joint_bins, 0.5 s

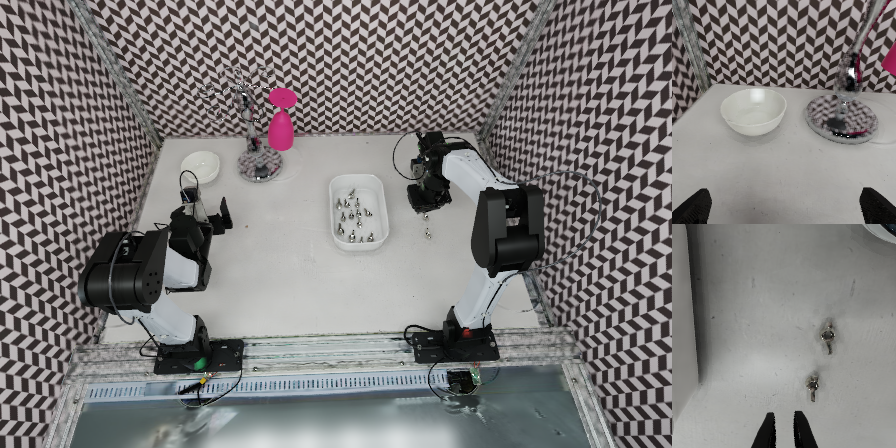R joints 6 102 77 -57 -1 -2, 350 -265 97, 12 3 -99, 14 -99 -1, 14. L joints 0 91 13 68 -3 -2, 372 317 122, 98 6 -19, 7 -100 3, 91. Camera -184 -2 891, 53 -3 -85, -4 -100 1

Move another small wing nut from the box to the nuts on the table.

167 150 165 108 130 174 53 128 128 128 128 128 128 255
